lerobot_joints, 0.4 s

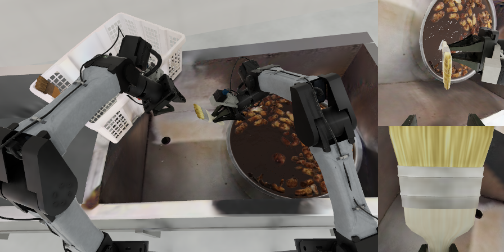R joints 18 148 111 -48 -61 -87, 423 -12 3, -22 84 -49, 96 28 3, 19. L joints -17 108 91 -53 27 -39, 390 98 149, 17 -52 -83, 23 -80 55, 45. Camera 1 -2 693, 49 10 -86, 0 -99 -12
{"right_j1.pos": 17.8, "right_j2.pos": 148.3, "right_j3.pos": 111.4, "right_j4.pos": -48.2, "right_j5.pos": -60.6, "right_j6.pos": -86.6, "right_grip.pos": 21, "left_j1.pos": -17.4, "left_j2.pos": 107.6, "left_j3.pos": 91.5, "left_j4.pos": -52.7, "left_j5.pos": 26.7, "left_j6.pos": -39.1, "left_grip.pos": 49}

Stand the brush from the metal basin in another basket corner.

{"right_j1.pos": 18.1, "right_j2.pos": 148.8, "right_j3.pos": 112.0, "right_j4.pos": -48.1, "right_j5.pos": -61.1, "right_j6.pos": -86.7, "right_grip.pos": 0, "left_j1.pos": -17.4, "left_j2.pos": 107.6, "left_j3.pos": 91.4, "left_j4.pos": -52.6, "left_j5.pos": 26.9, "left_j6.pos": -39.1, "left_grip.pos": 49}
